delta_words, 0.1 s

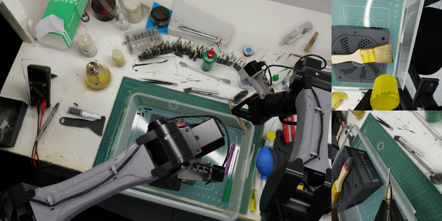R 186 858 266, -70 71 10, 65 57 50, 7. L 5 778 104, 0 100 0, -19 0 -98, 36. Camera 963, 0 96 29, 100 0 0

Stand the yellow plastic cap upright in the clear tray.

R right 12 up 32 near 1 tipaway 3 cw 5 tipleft 3 close 7 L right 37 down 9 near 6 ccw 1 tipleft 1 close 11
